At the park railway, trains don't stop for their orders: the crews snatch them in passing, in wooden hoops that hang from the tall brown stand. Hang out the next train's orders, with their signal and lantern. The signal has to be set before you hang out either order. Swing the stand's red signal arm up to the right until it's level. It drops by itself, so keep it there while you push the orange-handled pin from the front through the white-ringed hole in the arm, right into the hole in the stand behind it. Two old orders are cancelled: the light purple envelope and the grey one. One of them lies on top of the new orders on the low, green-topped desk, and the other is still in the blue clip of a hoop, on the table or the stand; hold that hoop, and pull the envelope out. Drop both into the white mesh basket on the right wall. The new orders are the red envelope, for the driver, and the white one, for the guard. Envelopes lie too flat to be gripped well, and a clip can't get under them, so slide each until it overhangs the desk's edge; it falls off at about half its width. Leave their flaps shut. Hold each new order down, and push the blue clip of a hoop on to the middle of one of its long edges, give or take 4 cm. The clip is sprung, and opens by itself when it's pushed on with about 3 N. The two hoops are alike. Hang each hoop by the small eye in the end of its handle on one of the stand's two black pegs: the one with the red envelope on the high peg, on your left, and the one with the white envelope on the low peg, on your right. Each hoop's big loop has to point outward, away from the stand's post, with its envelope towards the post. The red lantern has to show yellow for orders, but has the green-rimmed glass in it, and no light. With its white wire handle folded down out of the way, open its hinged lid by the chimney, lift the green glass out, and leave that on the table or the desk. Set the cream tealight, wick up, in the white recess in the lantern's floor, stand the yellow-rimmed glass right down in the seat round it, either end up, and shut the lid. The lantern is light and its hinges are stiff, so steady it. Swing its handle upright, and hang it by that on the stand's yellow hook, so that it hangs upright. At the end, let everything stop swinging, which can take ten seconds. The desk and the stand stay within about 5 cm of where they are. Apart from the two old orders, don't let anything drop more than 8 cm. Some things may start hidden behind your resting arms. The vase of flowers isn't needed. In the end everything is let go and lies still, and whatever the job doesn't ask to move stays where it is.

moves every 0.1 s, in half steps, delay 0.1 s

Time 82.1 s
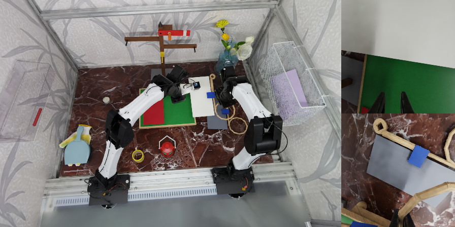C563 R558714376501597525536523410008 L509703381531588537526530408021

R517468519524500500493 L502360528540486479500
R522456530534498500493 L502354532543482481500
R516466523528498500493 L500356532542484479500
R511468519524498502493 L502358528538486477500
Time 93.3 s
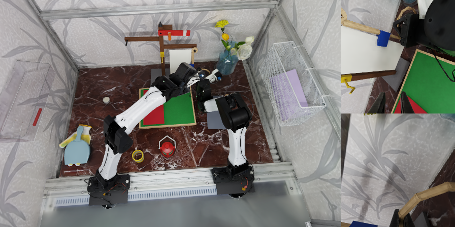C563 R531706428500502600536593498008 L509680387516567572540563433021

R501514512498500500526
R502508506498500500526
R500502500500500500519
R500504500
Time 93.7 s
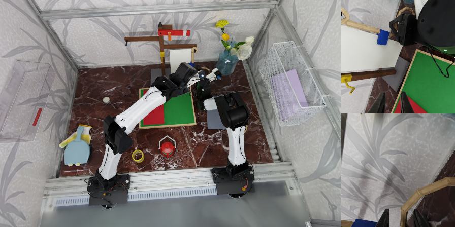C563 R531707430500502600536593498032 L509680387516567572540563433021

R500506498
R500506498
R500506498
R500506498
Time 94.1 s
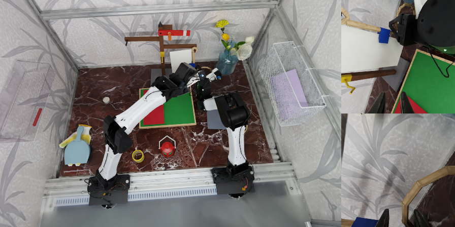C563 R531707431500502600536593499032 L509680387516567572540563433021

R501506492
R501506486
R502506470
R503506454
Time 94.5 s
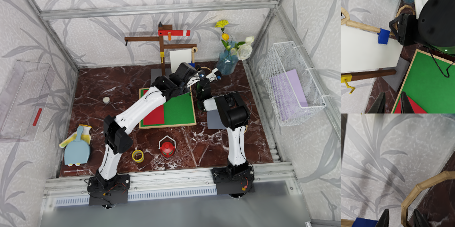C563 R531707430500502600536593499032 L509680387516567572540563433021

R510498439494504498500
R511480429494506498500
R525472428486512495500
R539484429476518492500
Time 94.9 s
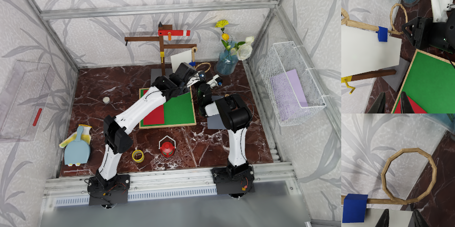C563 R533712421501508600539592492032 L509680387516567572540563433021

R553508430463524487500
R557532428453526485500
R559546424447526482500
R562556418445526482500
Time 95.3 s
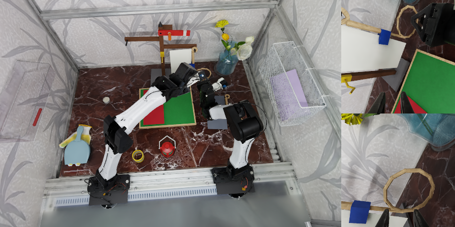C563 R540710412510521597541588476032 L509680387516567572540563433021

R564560412443526480500
R567560408441528480500
R567558406441528478500
R569554405441528478500
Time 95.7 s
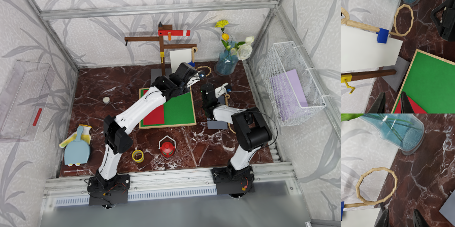C563 R548717403523543587542577452032 L509680387516567572540563433021

R569544409443528478500
R570532411447528478500
R575528409447530478500
R575526405448530476500
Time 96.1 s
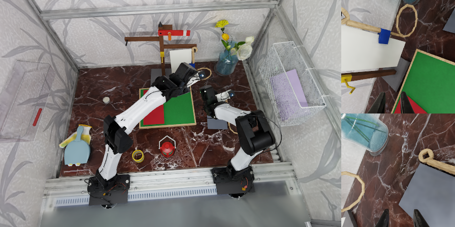C563 R555725392535562570541557429032 L509680387516567572540563433021

R579524403448530476500
R579524401448528474500
R575526403448526474500
R568524411452524475500
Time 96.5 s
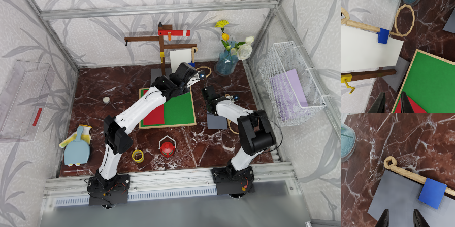C563 R564729381547573550535537414032 L509680387516567572540563433021

R560520420457520477500
R546508439469514480500
R542502447473512482500
R537500454477510482500
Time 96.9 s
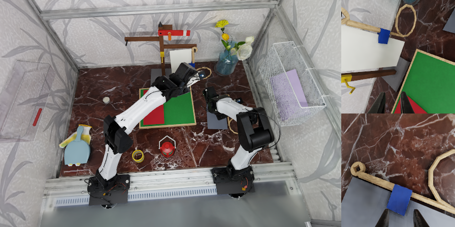C563 R570733373554577533529519406032 L509680387516567572540563433021

R537498456477510482500
R535498458479508483500
R533496460481508485500
R531494462481508485500
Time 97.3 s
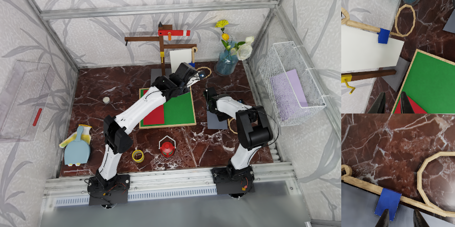C563 R572735370557578525526512404032 L509680387516567572540563433021

R531494464481508485500
R531494464481506485500
R526492468485504485500
R524490472487504485500
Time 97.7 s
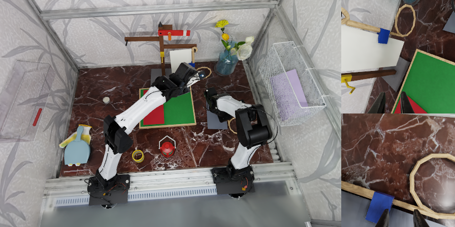C563 R574736368558579520524507403032 L509680387516567572540563433021

R520490475489502487500
R520490477491502487500
R520488477491502487500
R520488477491502487500
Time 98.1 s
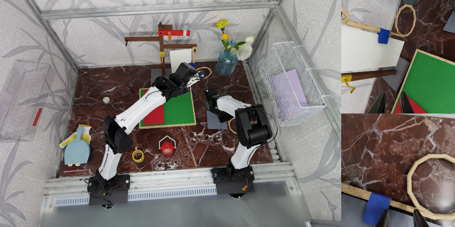C563 R574736367559578519523505403032 L509680387516567572540563433021

R517488479493502489500
R513490485495500492500
R509494491
R504496494
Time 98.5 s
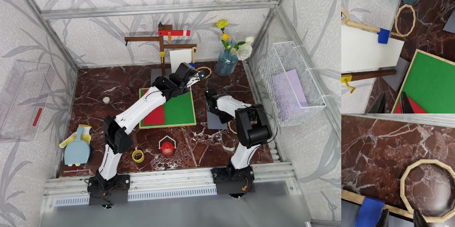C563 R576735365563576516523501403032 L509680387516567572540563433021

R500496498
hold
hold
hold
